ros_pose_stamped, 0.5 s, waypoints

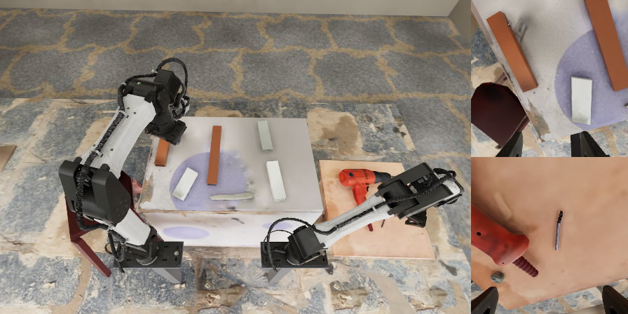R 159 -650 84, 3 10 -100, -53 -84 -9, 93. L 308 163 359, 24 3 -97, -42 -90 -13, 51. Camera -186 -30 1007, 55 -1 -84, 0 -100 2
right_pose: {position: {x: 0.1592, y: -0.6498, z: 0.0840}, orientation: {x: -0.960, y: 0.275, z: 0.001, w: 0.050}}
right_gripper: {position: 0.0926}
left_pose: {position: {x: 0.3077, y: 0.1633, z: 0.3586}, orientation: {x: -0.967, y: 0.222, z: -0.115, w: 0.041}}
left_gripper: {position: 0.0508}

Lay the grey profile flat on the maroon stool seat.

right_pose: {position: {x: 0.1592, y: -0.6578, z: 0.1020}, orientation: {x: -0.961, y: 0.276, z: -0.010, w: 0.035}}
right_gripper: {position: 0.0936}
left_pose: {position: {x: 0.2876, y: 0.0933, z: 0.3086}, orientation: {x: -0.914, y: 0.398, z: -0.073, w: 0.027}}
left_gripper: {position: 0.0504}
